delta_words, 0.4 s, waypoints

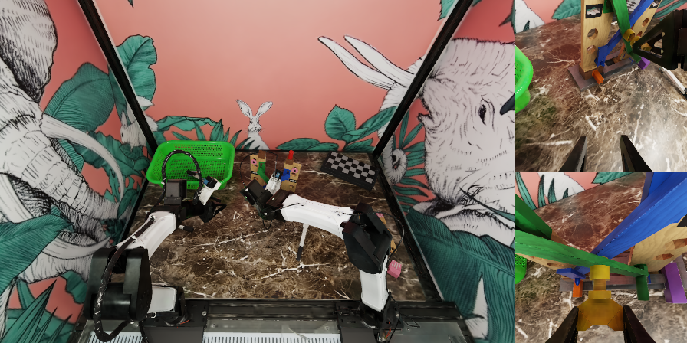R 50 742 498, 9 67 74, 94 18 -28, 39. L -131 730 452, 70 54 47, 64 -18 -75, 32. Camera 879, 1 77 64, 100 -1 0

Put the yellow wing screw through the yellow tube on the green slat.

R right 1 away 5 tipnear 1 close 39 L right 0 tipaway 0 open 1
